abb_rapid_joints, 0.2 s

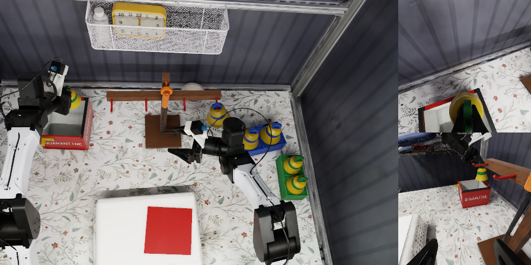R joints 10 108 71 14 -64 -19, 438 -72 213, 24 95 -17, 97 -25 -4, 69. L joints 0 125 119 -34 14 15, 603 262 218, 74 -25 -62, -34 -94 -3, 8. Camera 2 -2 1205, 42 -13 -90, -6 -99 12
T_ROB_R: MoveAbsJ [9.6,108.2,70.9,14.1,-63.8,-18.9], vmax, fine, tool0;
T_ROB_R: g_MoveTo 69.2;
T_ROB_L: MoveAbsJ [-0.4,124.7,118.6,-33.8,14.0,15.1], vmax, fine, tool0;
T_ROB_L: g_MoveTo 8.0;

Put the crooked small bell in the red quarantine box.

T_ROB_R: g_MoveTo 69.3;
T_ROB_L: MoveAbsJ [0.3,125.1,118.6,-35.2,14.1,13.9], vmax, fine, tool0;
T_ROB_L: g_MoveTo 0.0;
